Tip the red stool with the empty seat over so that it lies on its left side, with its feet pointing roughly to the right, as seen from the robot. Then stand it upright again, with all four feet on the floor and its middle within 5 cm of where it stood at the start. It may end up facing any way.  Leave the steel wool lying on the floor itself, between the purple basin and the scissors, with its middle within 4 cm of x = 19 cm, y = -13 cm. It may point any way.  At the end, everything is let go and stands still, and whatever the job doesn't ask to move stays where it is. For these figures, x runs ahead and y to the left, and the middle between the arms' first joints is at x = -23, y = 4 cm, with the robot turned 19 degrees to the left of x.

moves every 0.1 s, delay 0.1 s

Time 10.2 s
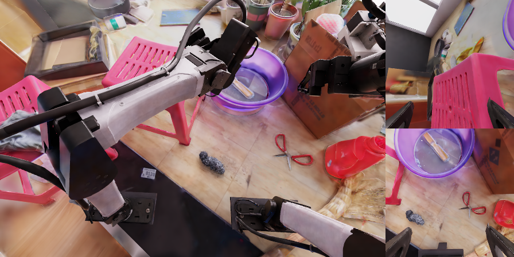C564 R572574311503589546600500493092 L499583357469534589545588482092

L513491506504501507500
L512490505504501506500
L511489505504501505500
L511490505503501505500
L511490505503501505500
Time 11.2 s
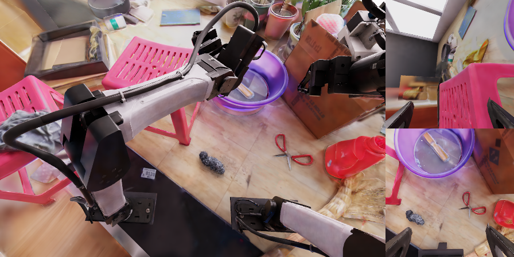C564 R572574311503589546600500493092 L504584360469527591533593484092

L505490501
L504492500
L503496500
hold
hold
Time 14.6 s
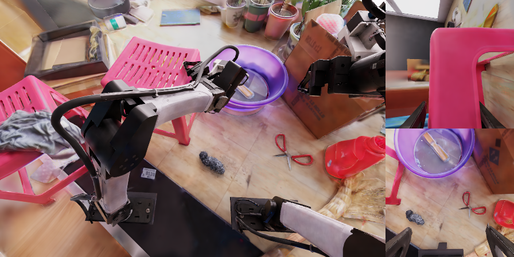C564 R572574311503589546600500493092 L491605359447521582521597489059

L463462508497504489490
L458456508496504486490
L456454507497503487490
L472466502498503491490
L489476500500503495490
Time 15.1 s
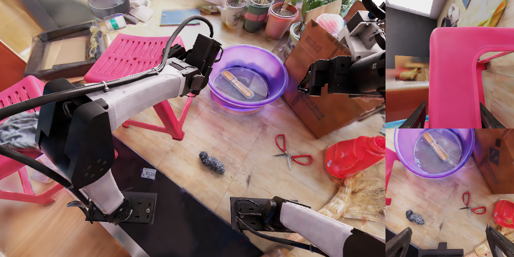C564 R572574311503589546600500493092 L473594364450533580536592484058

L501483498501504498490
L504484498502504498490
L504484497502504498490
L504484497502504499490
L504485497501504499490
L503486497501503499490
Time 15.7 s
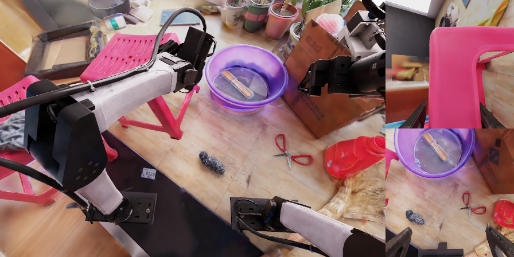C564 R572574311503589546600500493092 L473592364453535581538591483058

L501489498
L499492498
L497493498502498502490
L496494499502498502490
L486487500501498498490
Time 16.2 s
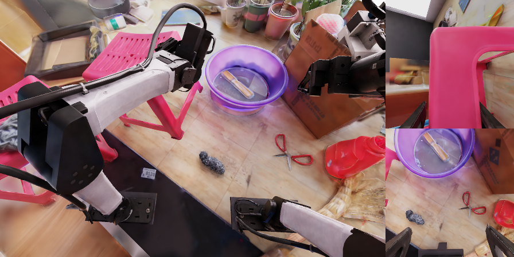C564 R572574311503589546600500493092 L473591364455536582538590481058

L476482502500498495490
L462473505498498489490
L450467509497498485490
L447459509497498479490
L451456507497499476490
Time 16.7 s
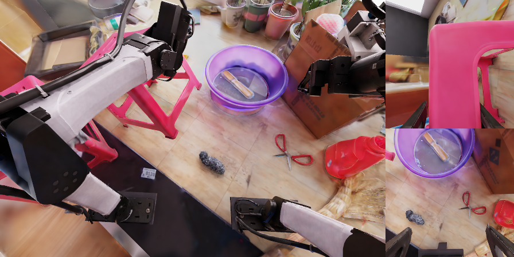C564 R572574311503589546600500493092 L460583364456544578546586477056

L465454504498501473490
L477452502500502471490
L489457502501502470490
L495465505501502470490
L498484510498501471490
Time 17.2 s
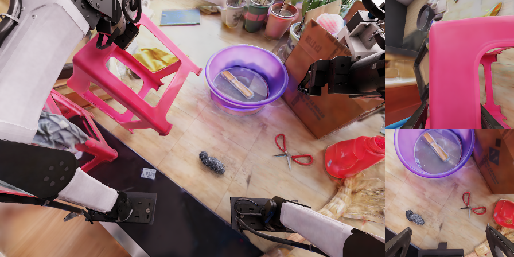C564 R572574311503589546600500493092 L443567361472564572570565469056

L500501514495502471490
L500515518493502470490
L499519519493502469490
L499522521494502468490
L499523521494502468490
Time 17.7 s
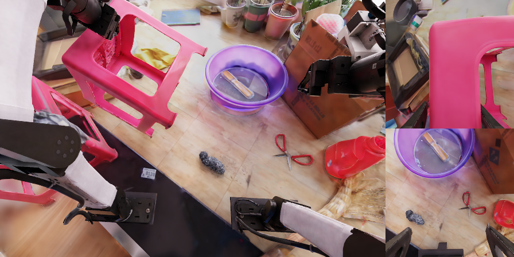C564 R572574311503589546600500493092 L437567362493576565586537466056

L501529521493503467490
L502534520493503466490
L503538520493503466490
L505542519493503466490
L508540516493504470490
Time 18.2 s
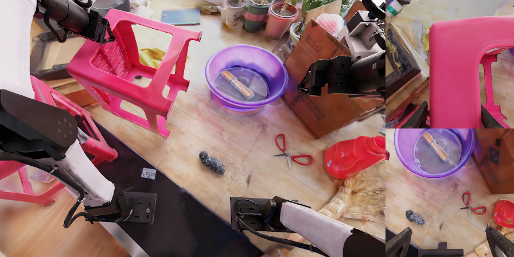C564 R572574311503589546600500493092 L428578367513580559594509466056

L509544514492504471490
L509546513492503471490
L508548515493503470490
L510538511493503473490
L514539507495503477490
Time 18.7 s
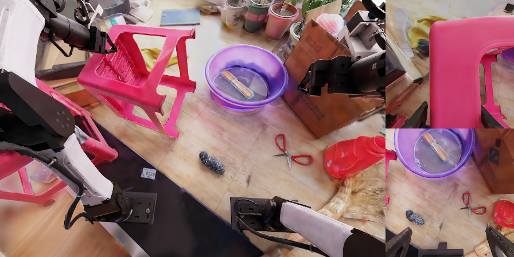C564 R572574311503589546600500493092 L423593372528580553593490466056

L517536505497503480490
L518534503498503482490
L517527500497502483490
L516520500499502483490
L515513501499502486490
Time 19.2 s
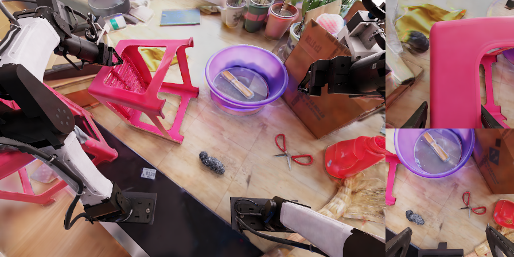C564 R572574311503589546600500493092 L423607374534579551592482466056

L510510500498502488536
L507507501498502489536
L504507502499502489528
L500508503498502491500
L498509504498501491500
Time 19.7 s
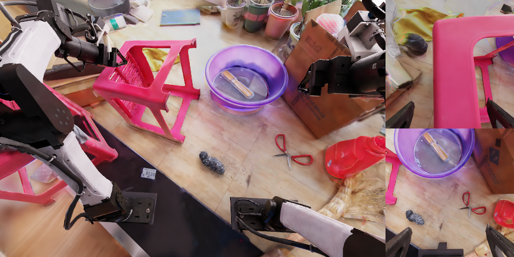C564 R572574311503589546600500493092 L423606374537577552592480465090

L499512505497501491500
L501519503495501491500
L503522502494502490500
L505526501493502490500
L505527502493501490500
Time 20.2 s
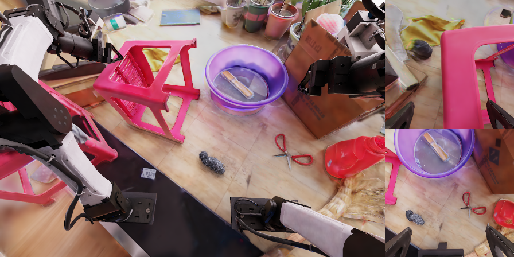C564 R572574311503589546600500493092 L420602375536575556592483464090

L506528502492501490500
L506528502492501490500
L506528502493501490500
L506525501494500491500
L505516499495500493500
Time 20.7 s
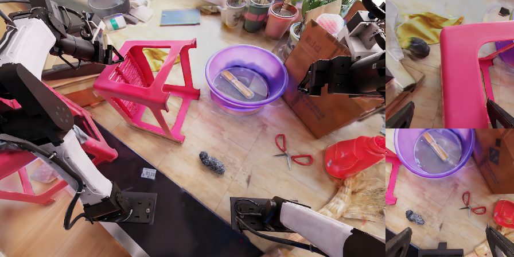C564 R572574311503589546600500493092 L421606376539575553591479463090

L504509499497500495500
L503507499498500497500
L501504499
L500503499
L500503499
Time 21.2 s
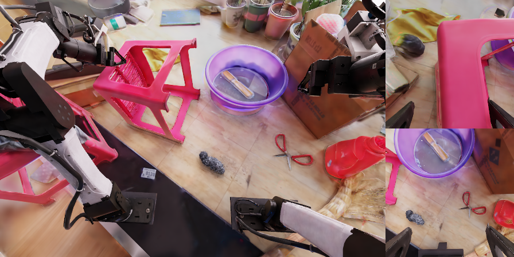C564 R572574311503589546600500493092 L422608376543574551589473464090

L499503499
L499503499
L499503499
L500502499
hold
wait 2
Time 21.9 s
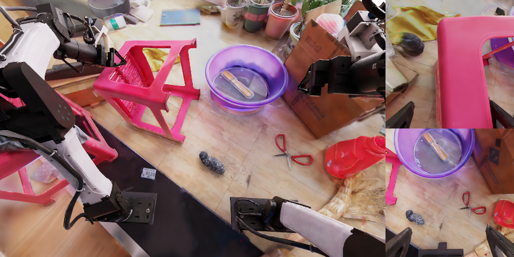C564 R572574311503589546600500493092 L422609376543575550589473464090

L502499501500497502500
L505499501499495503500
L507496501499493505500
L509490502500493506500
L508485502502495505460
L504480501503497504460
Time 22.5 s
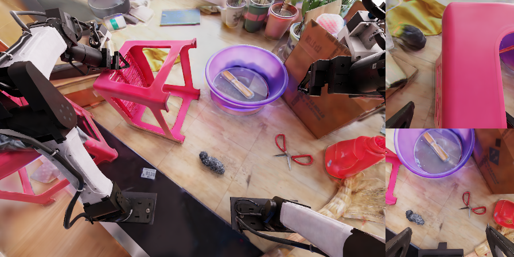C564 R572574311503589546600500493092 L423614376539578549592473471080

L501480500504498504460
L501481500504498503460
L501481500504499503460
L502481500504499503460
L503470498505500503490
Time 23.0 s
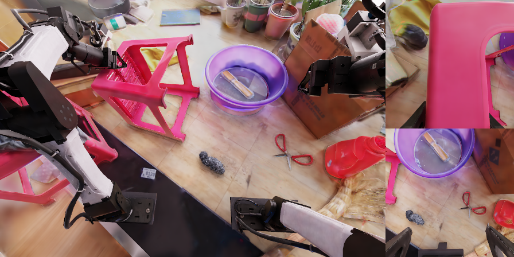C564 R572574311503589546600500493092 L423613376535580549593475474056

L504458495505500504490
L506439491507501506490
L509419490510502507490
L510424498514503505490
L515413499518504509490
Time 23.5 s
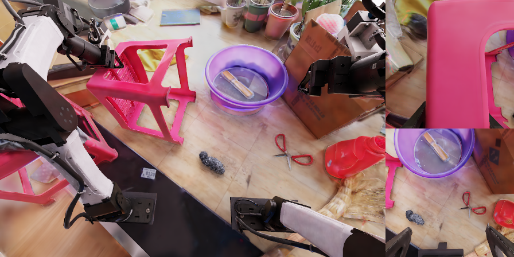C564 R572574311503589546600500493092 L422607370527586544596482476055

L514429500516503506490
L518424494514503509490
L522421492515504513490
L525415491517504519490
L518429497517503514490
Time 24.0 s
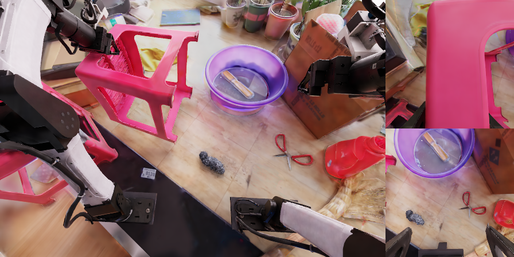C564 R572574311503589546600500493092 L428589368515586549596499472055

L516433498518502516490
L515437499517501518490
L515439500518498522490
L518439504520498524490
L517447506520497525490
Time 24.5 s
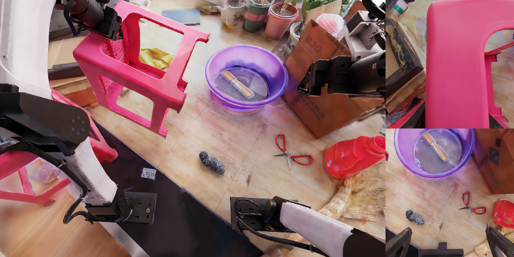C564 R572574311503589546600500493092 L438574367498581558592524469055

L513448504520495526490
L509453501519493527490
L506459496518491528490
L505467493516490529490
L505472492516489530490
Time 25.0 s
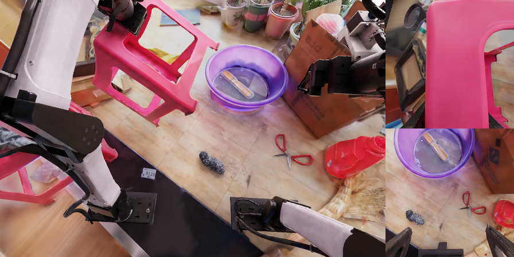C564 R572574311503589546600500493092 L452568371478568570580553473055

L504477490515489531490
L501479487515488532490
L501483482514489532490
L501484479514489531490
L496478480512489526490
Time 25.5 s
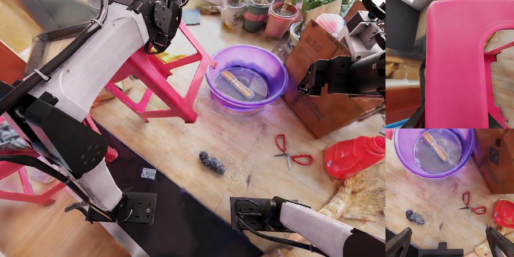C564 R572574311503589546600500493092 L464576370459551576560577481055

L497479479511490524490
L499481480512491523490
L504489478510492524490
L499487481506492521490
L501494482504492521490
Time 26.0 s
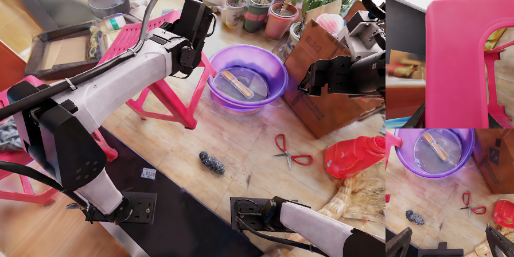C564 R572574311503589546600500493092 L473582365452535581545589488054

L505499484505492520490
L508505484506490521490
L501503487504490519490
L501515492502491518490
L503528495499493517490
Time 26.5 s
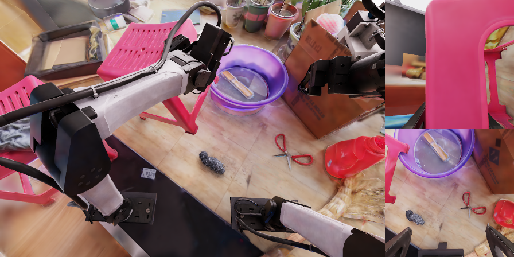C564 R572574311503589546600500493092 L480585361449525582536593494054

L506538496496494517490
L504538498494496516490
L508545499491498515490
L511552500489500514490
L514557501488501513490
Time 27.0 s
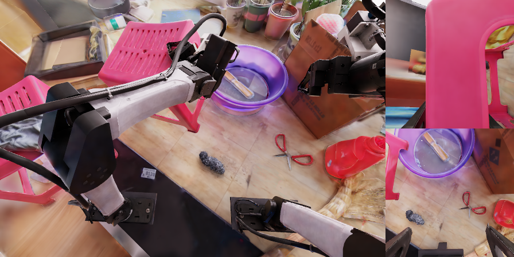C564 R572574311503589546600500493092 L482585359444516581532595503054

L515560502487502512490
L516563504485504512490
L518565506484505511490
L519567507483506510490
L520569508482507510490
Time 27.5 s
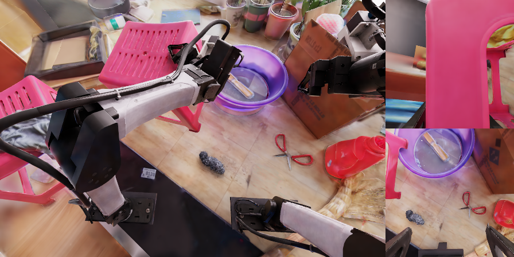C564 R572574311503589546600500493092 L482585357440512579530595509054

L520569508482508510490
L519569509481508509490
L519570509480509510490
L519569509480509509490
L519570509480509509490
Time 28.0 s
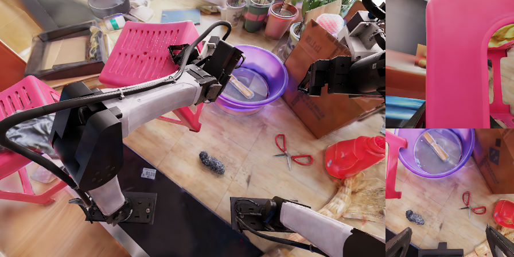C564 R572574311503589546600500493092 L482585356438510578529595511054

L519569510480509509490
L519569510480509509490
L519569510480509509490
L519569510480509509490
L519569510480509509490
L519569510480509509490
L519569510480509509490
L519569510480509509490
L500500500500500500490
hold
L501503500
L502504501
L500494501
L499483500
L496471500497502502490
L493459500497501504490
L487454499496501508490
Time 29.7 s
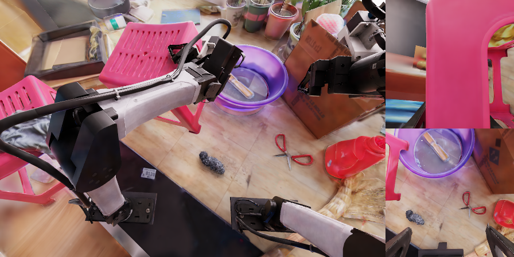C564 R572574311503589546600500493092 L483585356441514580530595506054

L481450497497500511490
L475452495497498514490
L470460492496495516490
L469468491496493517490
L474473492498493513490
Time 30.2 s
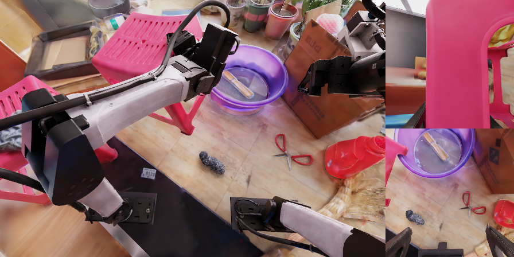C564 R572574311503589546600500493092 L482577357449517584525597496054

L475474491498493513490
L472475491497492514490
L470475491496491516490
L468475491495491517490
L468477490496490518490
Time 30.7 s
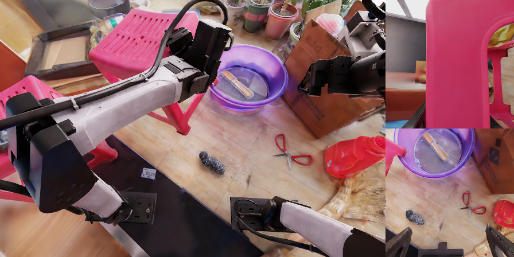C564 R572574311503589546600500493092 L481575358453517587524597493054

L469478490496489517490
L471481490496488517490
L474483491497488515490
L475483491498488514490
L475483491498488514490
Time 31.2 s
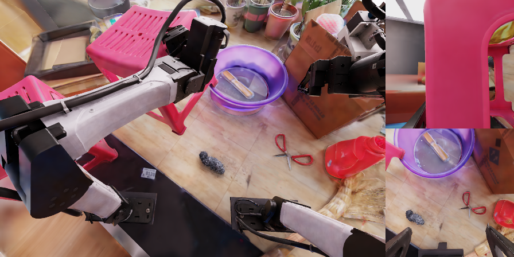C564 R572574311503589546600500493092 L479574357453517587520598492054

L476484491498488513490
L479485491498490512490
L490488493500494507460
L500492496502498501460
L503494498504500497460
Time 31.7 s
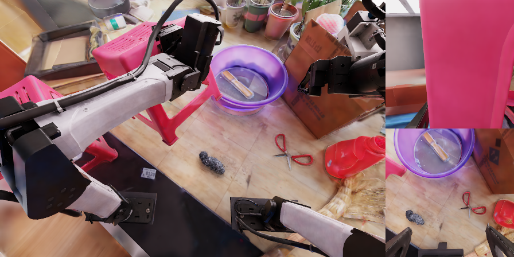C564 R572574311503589546600500493092 L471571355441512580503599488046

L504496500504501494460
L506498502503503494463
L501496502504500494465
L501495502504500495465
L501495502504500495465
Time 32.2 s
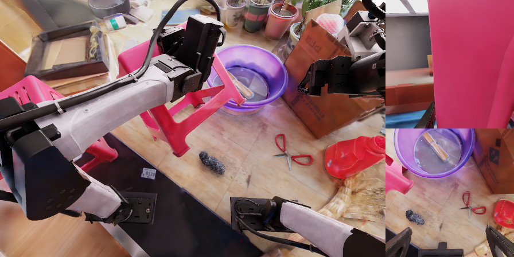C564 R572574311503589546600500493092 L473571355442512581504599489035

L501496502503501496490
L501496502502501497490
L501496502
L501496502
L501496502
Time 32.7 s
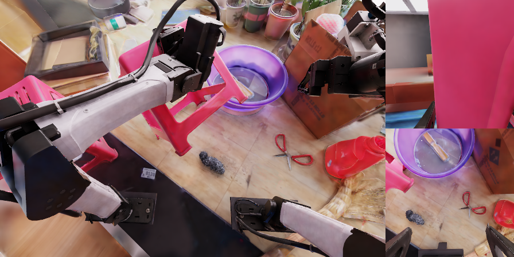C564 R572574311503589546600500493092 L473570355442512581507599491035

L501498501
hold
hold
hold
hold
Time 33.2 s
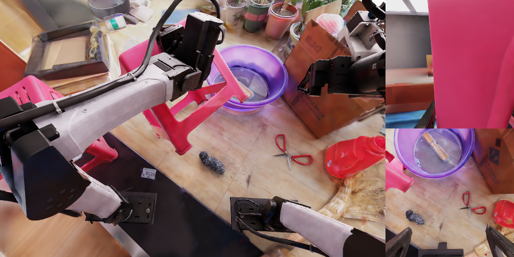C564 R572574311503589546600500493092 L473570355443512581508599491035

hold
L490496506501501501490
L481494512502502502490
L472496518502503505490
L471503521500505507490
L477513526495508512490
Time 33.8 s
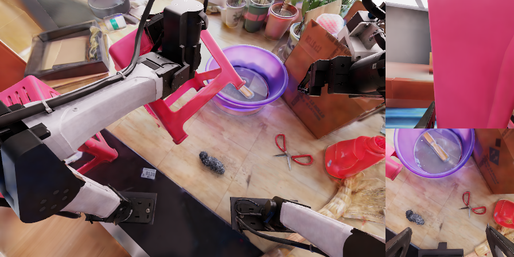C564 R572574311503589546600500493092 L465563360442505581513599503035

L482520531493511514490
L487523535494513514490
L492523539495515513490
L504527532493514511490
L509533535492515511490
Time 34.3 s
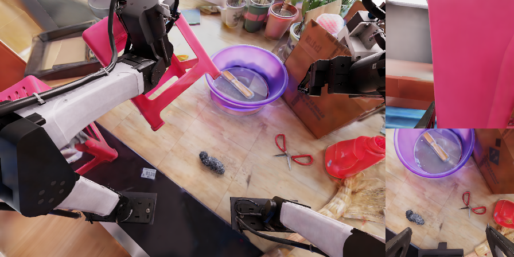C564 R572574311503589546600500493092 L450558367442496581506599509035

L510536536493515510490
L509534537495515509490
L510531529494513508490
L511530526494512508490
L512527525495512507490
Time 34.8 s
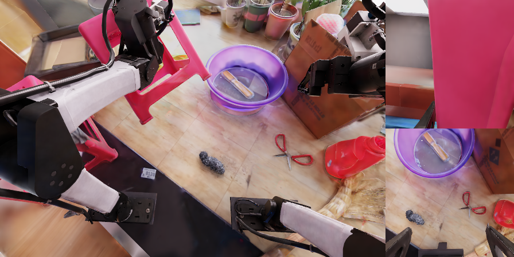C564 R572574311503589546600500493092 L446561375447493584500600509035

L512526525496512506490
L512526524496511506490
L512525523496511506490
L512523522496511506490
L511521521497510505490
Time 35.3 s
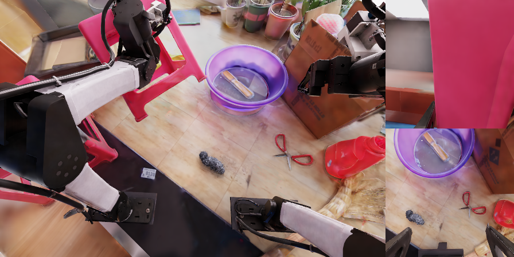C564 R572574311503589546600500493092 L445563379450491586498600509035

L512519520497510505490
L513518518497510504490
L515517516497509504490
L515516514497509504490
L515516514497509504490
